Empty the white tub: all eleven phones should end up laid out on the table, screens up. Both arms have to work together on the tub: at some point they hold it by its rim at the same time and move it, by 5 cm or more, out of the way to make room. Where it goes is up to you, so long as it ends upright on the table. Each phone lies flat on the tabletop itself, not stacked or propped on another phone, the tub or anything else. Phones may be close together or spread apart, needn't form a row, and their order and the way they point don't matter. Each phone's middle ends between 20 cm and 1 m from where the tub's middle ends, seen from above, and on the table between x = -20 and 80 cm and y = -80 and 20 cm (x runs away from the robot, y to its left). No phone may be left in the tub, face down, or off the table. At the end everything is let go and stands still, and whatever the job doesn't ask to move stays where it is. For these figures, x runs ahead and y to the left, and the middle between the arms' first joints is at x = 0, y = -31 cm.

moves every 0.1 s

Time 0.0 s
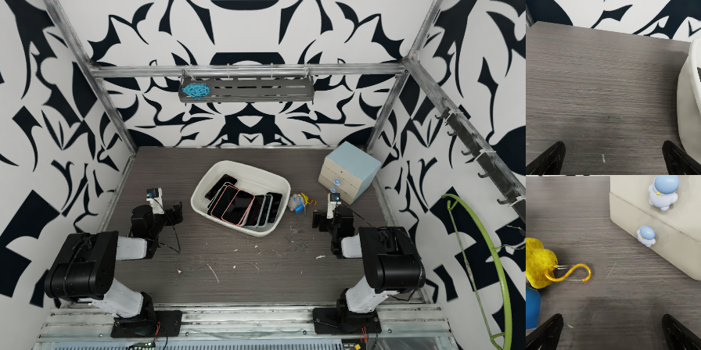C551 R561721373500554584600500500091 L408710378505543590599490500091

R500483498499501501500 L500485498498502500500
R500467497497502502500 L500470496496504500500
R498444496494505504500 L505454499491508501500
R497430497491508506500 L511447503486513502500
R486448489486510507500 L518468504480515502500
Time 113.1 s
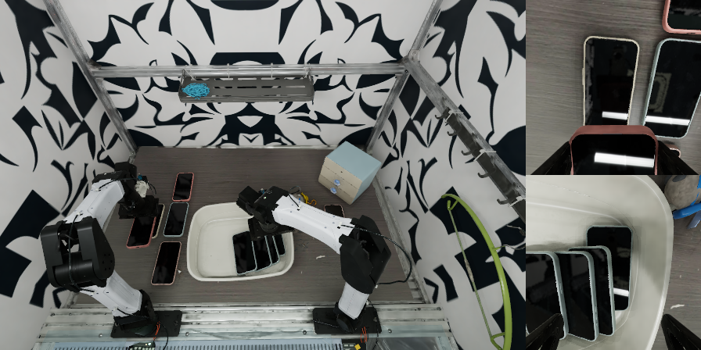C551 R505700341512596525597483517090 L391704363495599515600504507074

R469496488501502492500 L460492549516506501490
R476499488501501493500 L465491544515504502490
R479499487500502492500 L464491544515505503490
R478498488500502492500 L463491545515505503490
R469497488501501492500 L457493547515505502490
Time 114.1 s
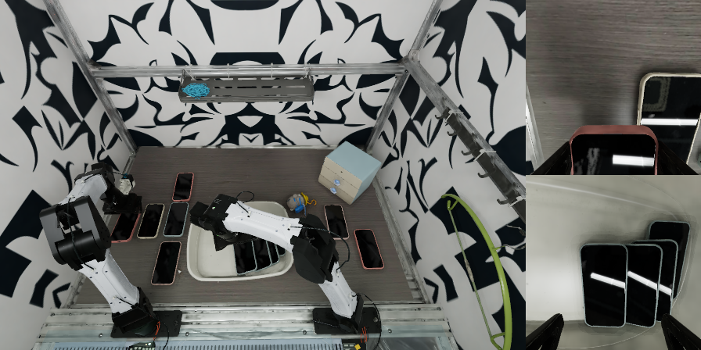C551 R479702334519595524595476519090 L371714372500599516600500501074

R492509492501500493500 L471494538515502505490
R499508496501500494500 L477492535515502505490
R506508498502500495500 L482492534515502505490
R508510499502501495500 L484493533514501504490
R509512499502500495500 L484495530513501504490
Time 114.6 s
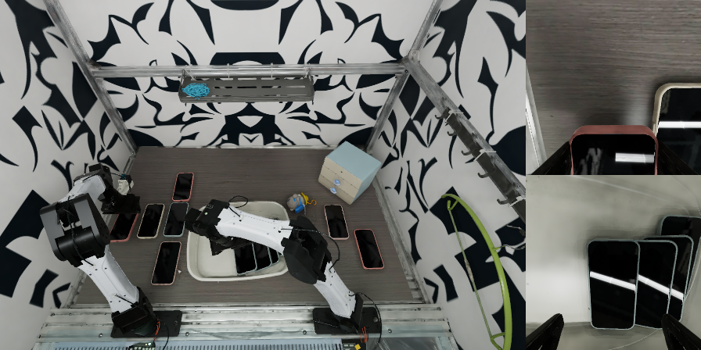C551 R477705333521595524595474519090 L368717374500598517600500500074

R507511500502500496500 L485497529513500504490
R507510501502500496500 L484497528513500504490
R506509501502500497500 L485498527513500504490
R506506501502500497500 L486497525512500504490
R506504501502500497500 L486495524511500504490
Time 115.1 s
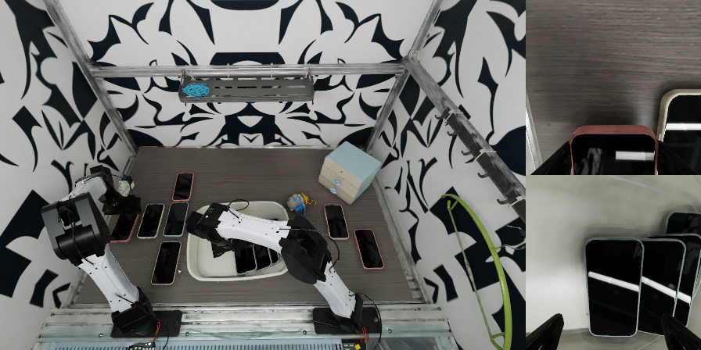C551 R478709333522595523594473519090 L368720375500598518600500500074

R505501501502500497500 L486492525511500504490
R506501501502500496500 L486491525512500504490
R506501500502500496500 L486491525512500504490
R506501500502500496500 L486490525512500504490
R506501500502500496500 L487491525511500504490
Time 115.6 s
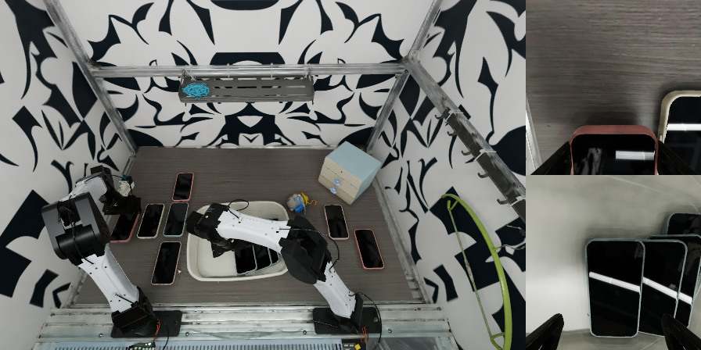C551 R478709333522595523595474519090 L367720375500598519600500500074

R507501501502500496500 L487491524511500504490
R507501501502500496500 L487491524511500504490
R506501500502500496500 L487490524511500504490
R506501500501500497500 L487491524511500504490
R506501500501500497500 L487491524511500504490
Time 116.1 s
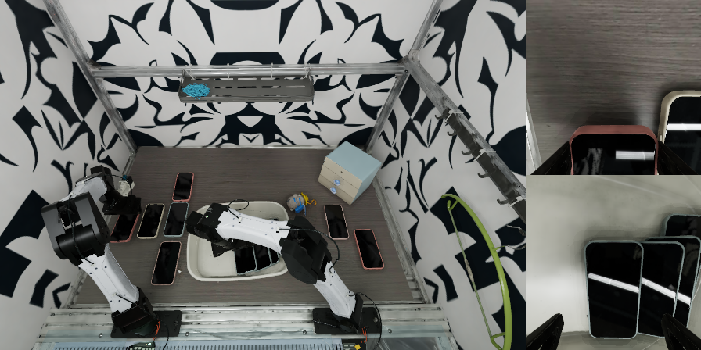C551 R478709333522594524594473519090 L367720375500598519600500500074

R506501499501500497500 L487491524511500504490
R506501499501500497500 L487491524511500504490
R506501499501500497500 L487491524511500504490
R505501500501500497500 L487491523511500503490
R505501500501500497500 L489491520509500503490
R505500500 L491492517508500503490
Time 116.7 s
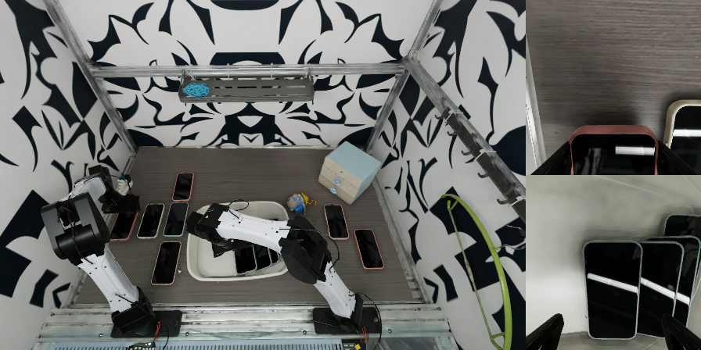C551 R478709333523594525594473519090 L366720378499597523600501500074

R505500499 L494492515506500502490
R505501499 L494492515506501502490
R505501499 L495492514506501502490
R504500499 L495492513506500502490
R504500499 L494492513506500502490
R504500499 L494492513506500502490
R504500499 L495492512505500502490
R502511501501500499500 L493495516507500503490
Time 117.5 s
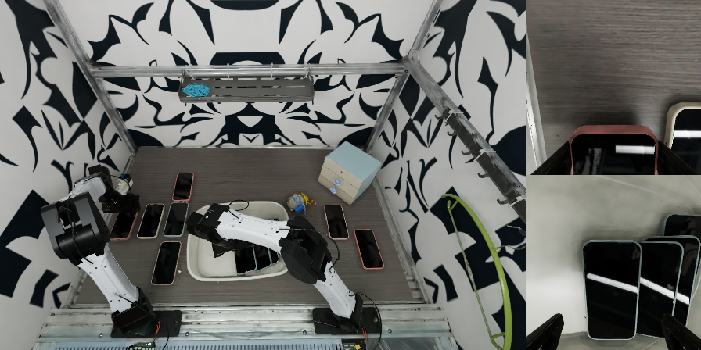C551 R479709333523594525594472519090 L366720378499597524600501500074

R501522503502500501500 L492499520508500503490
R503528503 L492503521508500503490
R503527504502500501500 L493507519507500503490
R501520504 L494508517507500502490
R501516505502499502500 L495507515507500502490
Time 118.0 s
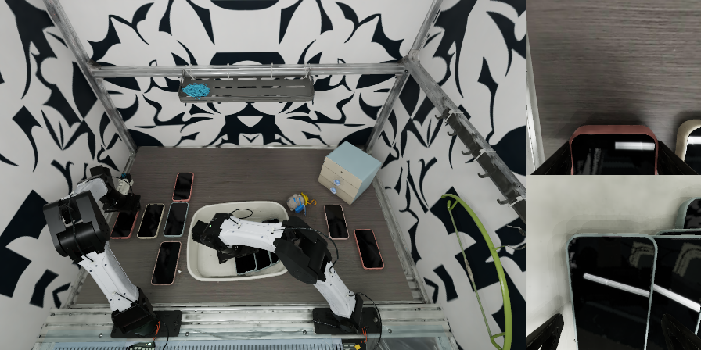C551 R482720332525594524593470519090 L364723381497596527600503500074

R502514506 L496507513506500502490
R502511506 L497506511505500502490
R504514506501500500500 L497503510504500501517
R509519505500500499500 L498503510504500501517
R509518505499500498489 L498503509504500501514
